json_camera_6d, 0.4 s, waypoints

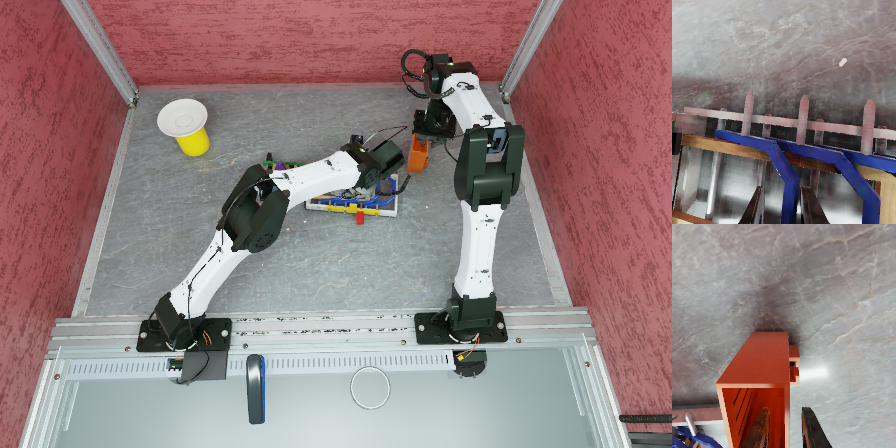R 237 -209 1039, 1 37 93, 98 17 -7, 23. L 24 -104 1038, -20 -6 98, 98 8 20, 23. Camera 917, 0 -46 -89
{"right": {"position": [0.237, -0.209, 1.039], "rotation": [0.181, -0.915, 0.361, 0.983, 0.166, -0.073], "gripper": 0.023}, "left": {"position": [0.024, -0.104, 1.038], "rotation": [0.086, -0.995, -0.040, 0.977, 0.077, 0.201], "gripper": 0.023}}

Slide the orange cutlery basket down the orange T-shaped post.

{"right": {"position": [0.238, -0.206, 1.045], "rotation": [0.181, -0.913, 0.365, 0.983, 0.165, -0.074], "gripper": 0.023}, "left": {"position": [0.023, -0.105, 1.036], "rotation": [0.091, -0.995, -0.048, 0.975, 0.079, 0.209], "gripper": 0.015}}
